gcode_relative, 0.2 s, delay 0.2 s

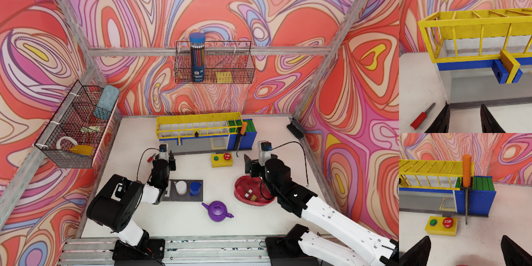R 299 -168 236, 93 15 -34, 16 -99 0, 80. L 391 222 124, 97 1 -23, 0 -100 -2, 38. Camera -118 65 891, 64 -1 -77, -1 -100 0

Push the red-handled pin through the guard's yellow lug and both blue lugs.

T1 G91 G1 X0.0 Y0.0 Z0.0 A0.0 B0.0 C0.0 S80.1
T2 G91 G1 X4.8 Y24.9 Z-13.2 A0.7 B3.2 C-3.6 S39.2
